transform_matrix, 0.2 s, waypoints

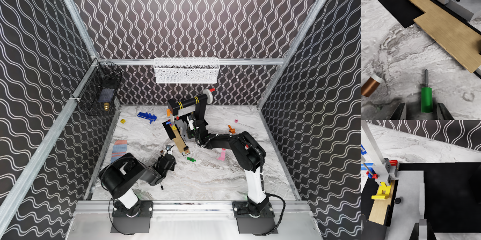R 473 7 76, 77 38 -51, 43 -90 -1, 6. L 284 134 16, 77 -16 -62, -21 -98 -1, 36. Camera -125 62 900, 63 0 -78, 0 -100 0
right matrix: 0.464 0.433 0.773 0.473 0.210 -0.901 0.379 0.007 0.861 -0.013 -0.509 0.076; gripper: 0.006
left matrix: 0.606 -0.211 0.767 0.284 -0.141 -0.977 -0.157 0.134 0.783 -0.013 -0.622 0.016; gripper: 0.036

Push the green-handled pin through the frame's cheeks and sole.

right matrix: 0.442 0.432 0.786 0.474 0.195 -0.902 0.386 0.007 0.875 -0.018 -0.483 0.087; gripper: 0.000
left matrix: 0.598 -0.227 0.769 0.289 -0.145 -0.974 -0.175 0.129 0.789 -0.007 -0.615 0.017
